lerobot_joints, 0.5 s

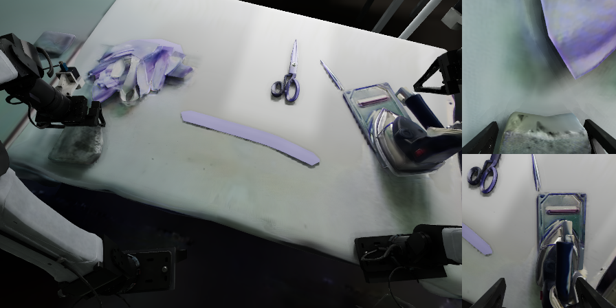R joints -5 83 86 -76 -5 -15, 301 -324 230, 31 6 -95, 18 -98 0, 75. L joints 23 116 80 -49 3 24, 363 451 19, 9 -2 -100, -3 -100 2, 95. Camera 46 99 564, 36 -6 -93, -6 -100 4
{"right_j1.pos": -5.3, "right_j2.pos": 82.5, "right_j3.pos": 86.3, "right_j4.pos": -76.0, "right_j5.pos": -5.0, "right_j6.pos": -15.4, "right_grip.pos": 80, "left_j1.pos": 22.6, "left_j2.pos": 116.3, "left_j3.pos": 79.7, "left_j4.pos": -48.8, "left_j5.pos": 3.4, "left_j6.pos": 23.8, "left_grip.pos": 100}

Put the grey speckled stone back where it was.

{"right_j1.pos": -5.3, "right_j2.pos": 82.5, "right_j3.pos": 86.3, "right_j4.pos": -76.0, "right_j5.pos": -5.0, "right_j6.pos": -15.3, "right_grip.pos": 80, "left_j1.pos": 22.4, "left_j2.pos": 116.6, "left_j3.pos": 80.0, "left_j4.pos": -48.6, "left_j5.pos": 2.5, "left_j6.pos": 23.3, "left_grip.pos": 100}
